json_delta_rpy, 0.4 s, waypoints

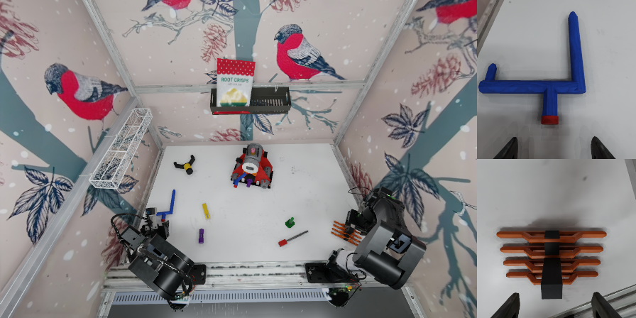R 153 -433 74, 0 -1 -100, -52 -86 1, 59. L 207 436 41, 76 6 -65, 10 -99 3, 59. Camera -124 54 897, 64 1 -77, -1 -100 -2

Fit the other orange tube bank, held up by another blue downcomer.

{"right": {"position": {"x": 2.5, "y": 1.1, "z": -33.4}, "rotation": {"roll": 0.2, "pitch": -0.3, "yaw": 0.0}, "grip": 0.64}, "left": {"position": {"x": 19.5, "y": 4.8, "z": -19.3}, "rotation": {"roll": 0.3, "pitch": -0.4, "yaw": 0.0}, "grip": 0.64}}
